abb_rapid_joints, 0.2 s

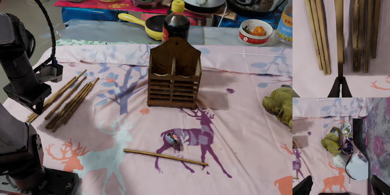R joints -12 78 98 -84 -6 -12, 278 -354 297, 43 0 -90, 1 -100 0, 93. L joints 22 73 40 -55 1 40, 177 380 47, 4 0 -100, -29 -96 -1, 6. Camera -238 1 554, 71 14 -69, 19 -98 0
T_ROB_R: MoveAbsJ [-12.4,78.3,97.6,-84.1,-5.5,-11.8], vmax, fine, tool0;
T_ROB_R: g_MoveTo 93.2;
T_ROB_L: MoveAbsJ [22.4,73.3,39.9,-54.5,0.5,39.6], vmax, fine, tool0;
T_ROB_L: g_MoveTo 6.0;

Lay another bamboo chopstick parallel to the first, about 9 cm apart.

T_ROB_L: MoveAbsJ [13.0,67.4,36.8,-58.2,2.0,49.6], vmax, fine, tool0;
T_ROB_L: g_MoveTo 0.0;
